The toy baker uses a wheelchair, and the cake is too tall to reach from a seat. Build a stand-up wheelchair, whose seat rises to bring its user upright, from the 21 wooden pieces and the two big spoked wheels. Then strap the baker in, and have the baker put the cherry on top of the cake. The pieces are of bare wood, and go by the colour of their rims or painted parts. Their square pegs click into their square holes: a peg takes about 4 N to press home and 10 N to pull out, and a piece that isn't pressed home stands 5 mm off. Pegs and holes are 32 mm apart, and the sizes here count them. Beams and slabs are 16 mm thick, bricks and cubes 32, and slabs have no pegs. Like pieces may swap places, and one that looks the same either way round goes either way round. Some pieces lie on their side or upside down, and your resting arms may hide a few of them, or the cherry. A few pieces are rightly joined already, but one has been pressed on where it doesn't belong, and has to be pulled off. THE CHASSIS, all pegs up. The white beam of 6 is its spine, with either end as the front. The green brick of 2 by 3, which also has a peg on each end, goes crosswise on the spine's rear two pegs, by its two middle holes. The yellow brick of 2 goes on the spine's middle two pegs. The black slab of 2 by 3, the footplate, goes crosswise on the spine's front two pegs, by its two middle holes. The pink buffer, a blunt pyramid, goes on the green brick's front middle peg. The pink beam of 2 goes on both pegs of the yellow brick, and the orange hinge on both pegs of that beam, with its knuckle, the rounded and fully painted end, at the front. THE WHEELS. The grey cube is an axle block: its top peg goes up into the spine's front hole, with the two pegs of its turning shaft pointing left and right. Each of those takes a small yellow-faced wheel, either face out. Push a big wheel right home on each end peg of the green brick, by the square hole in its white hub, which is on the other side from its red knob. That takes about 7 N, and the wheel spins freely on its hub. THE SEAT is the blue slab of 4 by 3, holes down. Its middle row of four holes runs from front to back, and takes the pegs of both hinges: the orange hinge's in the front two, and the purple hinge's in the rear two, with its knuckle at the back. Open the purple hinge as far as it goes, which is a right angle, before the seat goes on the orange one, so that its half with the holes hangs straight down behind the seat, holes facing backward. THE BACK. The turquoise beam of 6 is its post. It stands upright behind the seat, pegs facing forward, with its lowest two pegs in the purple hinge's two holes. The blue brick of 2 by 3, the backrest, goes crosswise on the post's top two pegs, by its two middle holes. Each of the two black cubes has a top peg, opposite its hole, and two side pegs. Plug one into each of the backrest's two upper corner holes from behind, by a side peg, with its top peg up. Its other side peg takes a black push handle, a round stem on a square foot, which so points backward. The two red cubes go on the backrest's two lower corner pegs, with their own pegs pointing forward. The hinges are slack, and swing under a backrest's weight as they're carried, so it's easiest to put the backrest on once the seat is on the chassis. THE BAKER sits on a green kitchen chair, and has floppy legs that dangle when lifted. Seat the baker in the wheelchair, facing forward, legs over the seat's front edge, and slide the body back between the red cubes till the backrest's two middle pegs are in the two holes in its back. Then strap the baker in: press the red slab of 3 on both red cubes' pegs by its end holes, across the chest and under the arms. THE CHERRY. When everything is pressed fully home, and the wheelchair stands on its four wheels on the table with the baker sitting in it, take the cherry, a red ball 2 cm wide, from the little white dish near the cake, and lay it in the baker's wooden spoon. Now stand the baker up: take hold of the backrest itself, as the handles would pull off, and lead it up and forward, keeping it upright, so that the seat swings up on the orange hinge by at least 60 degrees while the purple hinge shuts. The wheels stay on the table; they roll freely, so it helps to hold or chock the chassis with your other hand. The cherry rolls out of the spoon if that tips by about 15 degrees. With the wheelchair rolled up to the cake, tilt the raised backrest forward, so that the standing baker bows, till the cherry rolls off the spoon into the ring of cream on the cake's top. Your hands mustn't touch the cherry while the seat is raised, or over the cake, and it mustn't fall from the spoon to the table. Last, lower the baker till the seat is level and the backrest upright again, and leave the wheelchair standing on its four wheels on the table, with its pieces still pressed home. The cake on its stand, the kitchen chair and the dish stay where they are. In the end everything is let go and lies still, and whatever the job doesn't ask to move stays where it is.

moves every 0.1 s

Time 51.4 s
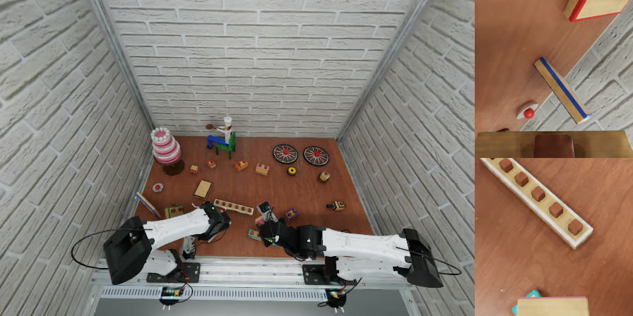C551 R530687320461571558585504552030 L444689319428560535431443456063

R504501507504503496490 L500500499502498498490
R504501507504503497490
R504501507504503497490
R504501507504503497490
R505501507504503496490
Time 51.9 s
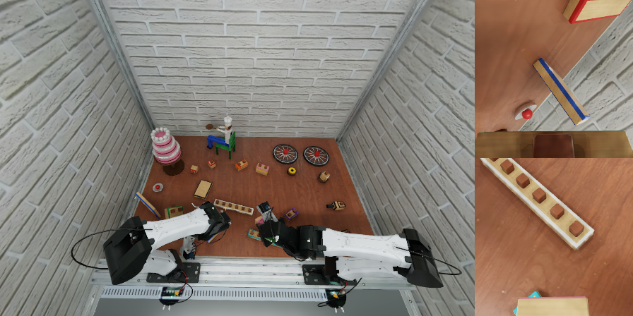C551 R530687320461571559586504552030 L444689319428560535431443455063

R505502507504503496490
R505502506503502496490
R504502505503502496490
R504502505502502496490
R504503505502502496490
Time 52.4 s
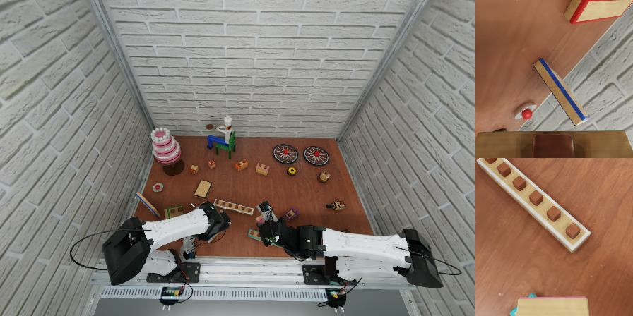C551 R530687320462570560586503551030 L444689319428560535431444454063

R504503505502502496490
R504503505502502496490
R504503505502502496490
R504503505502502496490
R503503504502502497490
R503502503501501497490
R502500501
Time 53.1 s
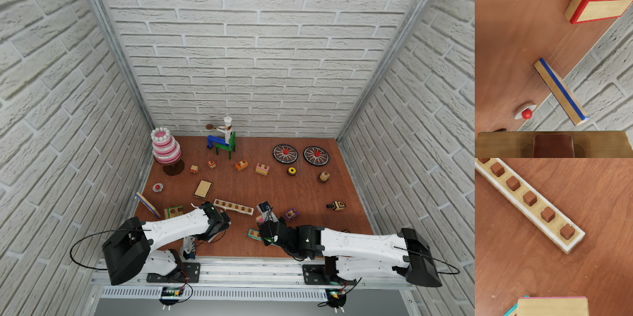C551 R530687321464570561586501550030 L444689319428560535431444454063

hold
hold
L502500501501496498490
L504501501503492497490
L507501502506486494490
L511500504508482493490
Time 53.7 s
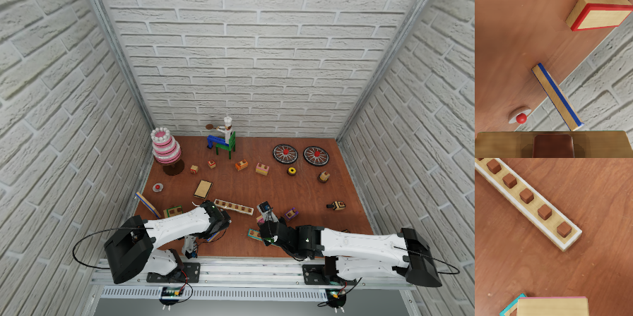C551 R531688321465571561587500550030 L445689319427561531433448447063

R499498501 L513500505509478492490
R498498501 L513500504510477492490
R498498501 L512501503510476493490
R498498500 L512501502510475493490
R498498500 L512501503510474494490
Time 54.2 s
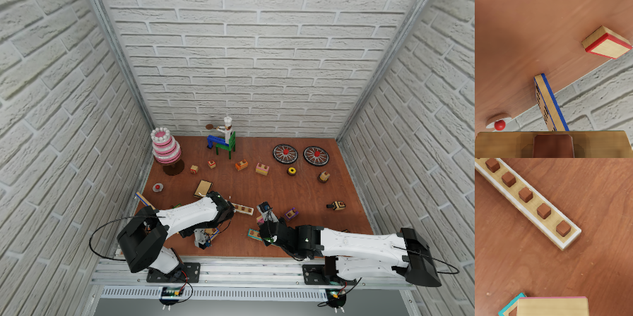C551 R531688321465571561587499550030 L449690321427566518447462424063

R498498500 L512502503510474494490
R499498501 L513503503510474495490
R499498501 L513503503510474495490
R499498501 L516504503510474494490
R498498500 L518504503510474493490
